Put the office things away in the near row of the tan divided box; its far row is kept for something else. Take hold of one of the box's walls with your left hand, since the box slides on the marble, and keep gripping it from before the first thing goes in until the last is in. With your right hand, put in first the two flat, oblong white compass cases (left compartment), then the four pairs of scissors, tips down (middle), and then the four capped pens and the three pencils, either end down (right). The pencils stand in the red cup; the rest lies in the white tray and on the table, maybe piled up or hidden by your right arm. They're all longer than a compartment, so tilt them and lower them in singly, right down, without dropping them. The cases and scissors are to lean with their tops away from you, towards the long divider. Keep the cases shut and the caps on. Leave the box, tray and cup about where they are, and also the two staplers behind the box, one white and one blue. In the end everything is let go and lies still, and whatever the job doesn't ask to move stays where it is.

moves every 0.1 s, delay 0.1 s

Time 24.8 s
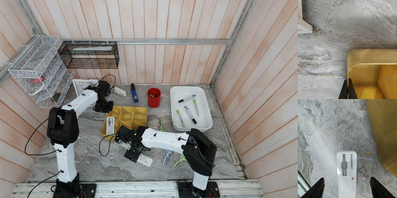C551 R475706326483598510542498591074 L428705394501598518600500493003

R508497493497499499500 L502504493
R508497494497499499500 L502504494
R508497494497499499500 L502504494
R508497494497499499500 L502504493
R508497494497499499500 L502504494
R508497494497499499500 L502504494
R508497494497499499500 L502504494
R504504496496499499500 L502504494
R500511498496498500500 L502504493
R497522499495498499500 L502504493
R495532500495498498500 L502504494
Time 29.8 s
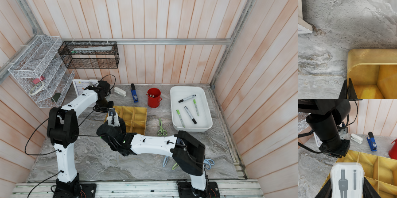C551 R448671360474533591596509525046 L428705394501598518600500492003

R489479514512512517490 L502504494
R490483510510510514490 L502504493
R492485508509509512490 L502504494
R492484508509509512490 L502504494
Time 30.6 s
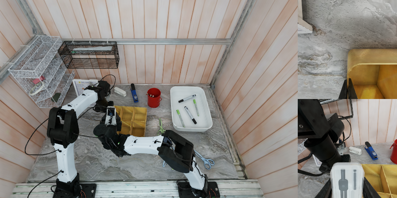C551 R444669367484515598597522512046 L428705394501598518600500492003

R495488502505504507490 L502504494
R496489501503503506490 L502504493
R496491500503502505490 L502504494
R495493500502502504490 L502504494
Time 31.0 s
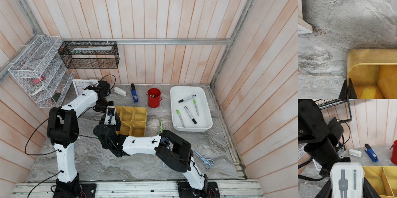C551 R444667368487512598596524510046 L428705394501598518600500492003

R495494500502501504490 L502504494
R495494500502501503490 L502504494
R495495500502501503490 L502504494
R495495499502501503490 L502504494
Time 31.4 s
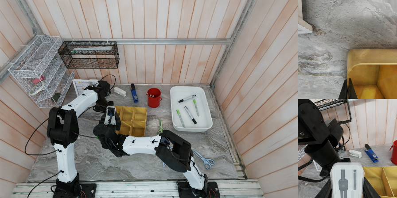C551 R444667368487511599596525510046 L428705394501598518600500492003

R495495499502501503490 L502504494
R495496500502501503490 L502504493
R495496499501501503490 L502504493
R495496499501501503490 L502504494
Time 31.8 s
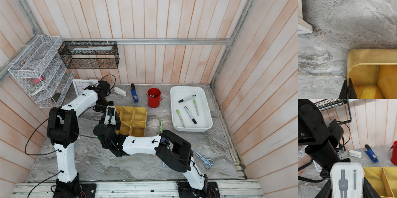C551 R444667368487511599596525510046 L428705394501598518600500492003

R495496499501501503490 L502504494
R495496499501501503490 L502504494
R495496499501501503490 L502504493
R495496499501501503490 L502504493
R495497499501501503490 L502504494
R497500500 L502504493
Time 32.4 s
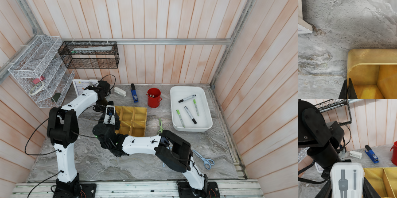C551 R443665368487510599596526510046 L428705394501598518600500492003

R499501500 L502504494
L502504494
L502504493
L502504494
R500510501498502497490 L502504494
R500522500495505492490 L502504493
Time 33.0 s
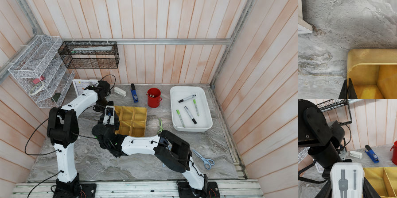C551 R443666367488510599596526509046 L428705394501598518600500492003

R498535500492508487490 L502504494
R497546498489509482490 L502504494
R496551497488509479490 L502504494
R498552497488510478490 L502504494
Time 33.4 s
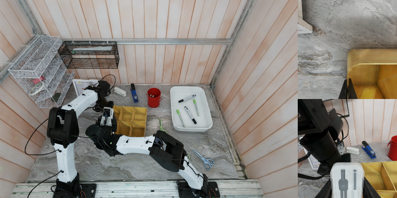C551 R440673368495516599598519502046 L428705394501598518600500492003

R498544498490509481490 L502504493
R498537499492508484490 L502504494
R502531498495506489490 L502504494
R505527498497505492490 L502504494
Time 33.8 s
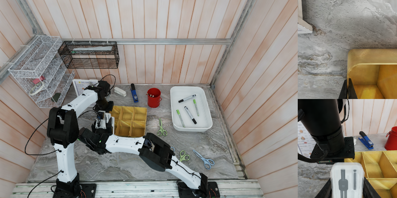C551 R434684368504526597600508494046 L428705394501598518600500492003

R509529497499504493490 L502504493
R510533499499503493490 L502504493
R510539500498502493490 L502504494
R509545501498502493490 L502504494
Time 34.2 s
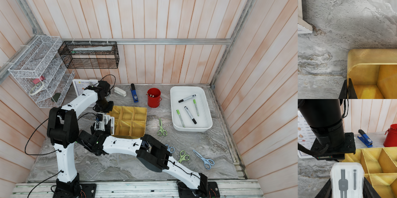C551 R434686367506525597599508492046 L428705394501598518600500492003

R509545502497501493490 L502504494
R508550502496500492490 L502504494
R508554501494499491490 L502504493
R507556501493498490490 L501504494
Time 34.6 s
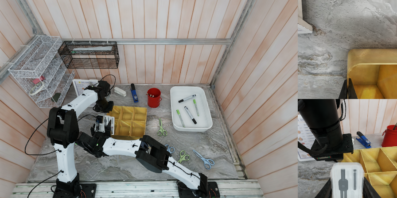C551 R434686366508521597599510489046 L428705394501598518600500492003

R506557501492498489490 L499504494
R506557502491497489490 L499504494
R506557502491497489490 L499504494
R505551502491497489490 L499504494
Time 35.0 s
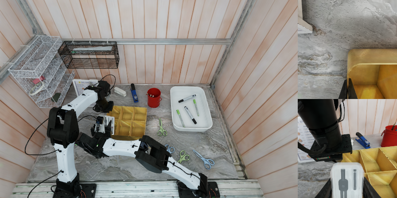C551 R434686366509519598599511488046 L428705394501598518600500492003

R505545502491497489490 L499504494
R505545502490497489490 L499504494
R505545502490497489490 L499504494
R505545502491497488490 L499504494
R505545502491496489490 L499504494
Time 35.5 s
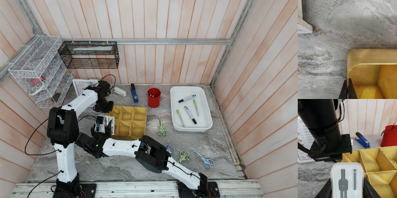C551 R434686366510520598599511488046 L428705394501598518600500492003

R505545502491496489490 L499504494
R505545502491496489490 L499504494
R505545502491496489490 L499504494
R505545502491496489490 L499504494
R505545502491496489514 L499504494
R505545502491496489513 L499504494
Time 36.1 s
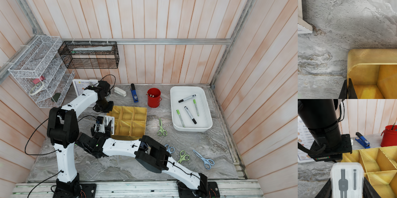C551 R434687366509520598599511488047 L428705394501598518600500492003

R505544501491497489510 L499504494
R506528501494499491500 L499504494
R505506501498500497500 L499504494
R504506501498500497500 L499504494
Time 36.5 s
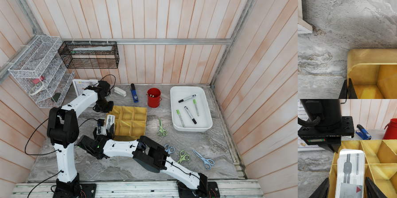C551 R435696366508525596600502491058 L428705394501598518600500492003

R507501493497500497500 L499504494
R510495486496500497500 L499504494
R523488489493501504500 L499504494
R534481494491502511500 L499504494
R544480501491503514500 L499504494
